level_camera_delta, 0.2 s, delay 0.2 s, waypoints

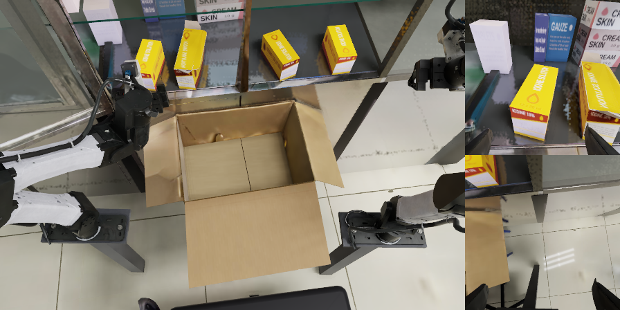R 471 663 525, 0 89 45, 100 0 1, 92. L -219 746 583, -6 20 98, 100 -6 7, 82. Camera 976, 1 89 45, 100 -1 0

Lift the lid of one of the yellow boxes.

L498511516502502510499
